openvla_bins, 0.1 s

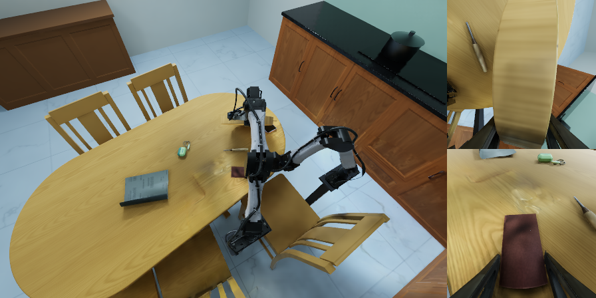R 135 128 1104, -81 26 52, 8 -84 54, 67. L 137 -154 1029, 4 7 100, 2 -100 7, 52. Camera 1007, 0 -55 -84

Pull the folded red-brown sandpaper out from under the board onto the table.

128 128 128 128 128 128 170 128 128 128 128 128 128 133
